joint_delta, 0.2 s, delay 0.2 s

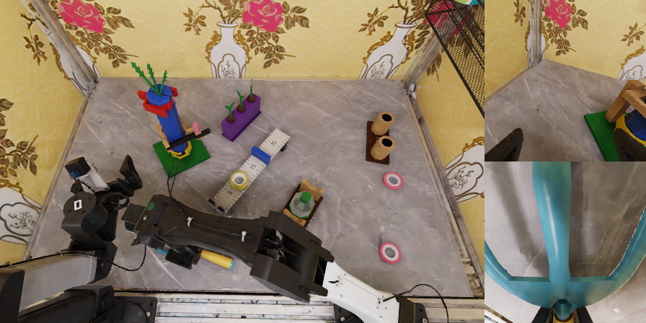R joints 71 145 124 -78 0 1, 143 121 14, -5 -15 -99, 94 -33 0, 17. L joints -1 76 4 62 -12 -12, 324 339 136, 97 21 -15, 23 -96 18, 90. Camera 10 -9 726, 49 3 -87, 2 -100 -2

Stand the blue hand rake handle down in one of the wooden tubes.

R491408448557537503483 L493490507431497504480
